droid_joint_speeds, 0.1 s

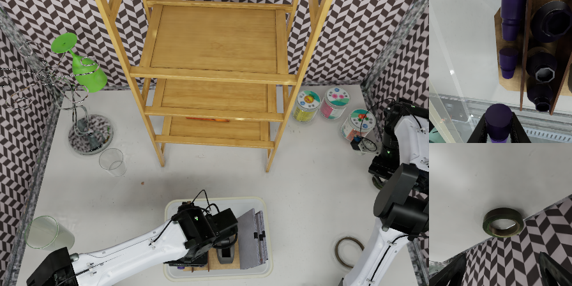R joints -23 132 114 -78 20 -70, 366 -523 68, -24 -28 -93, 74 -67 1, 84. L joints -63 98 75 -79 -4 -62, 133 84 106, -4 21 -98, -3 -98 -21, 25. Camera 15 -3 941, 47 0 -88, -2 -100 -1

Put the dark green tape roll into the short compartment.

[-0.05, 0.07, -0.17, 0.26, 0.01, -0.06, 0.10, -0.01, -0.02, -0.16, 0.15, -0.01, 0.00, 0.77]
